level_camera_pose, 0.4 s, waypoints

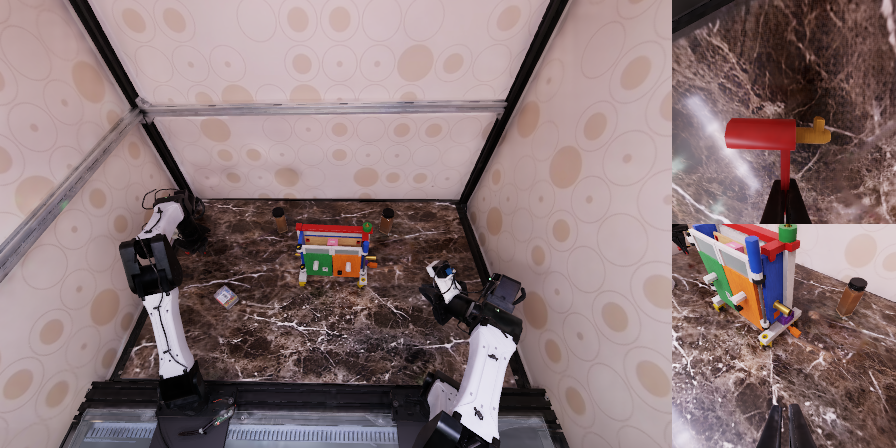R 223 685 349, -53 50 69, 79 0 61, 4. L -491 840 586, -5 100 3, 40 -1 92, 4. Camera 885, -1 77 64, 100 1 0
R556671337447550569579500561004 L377710396495600503540499592004

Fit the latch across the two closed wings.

R556671337447550569579500561034 L388707388482598504572510569000
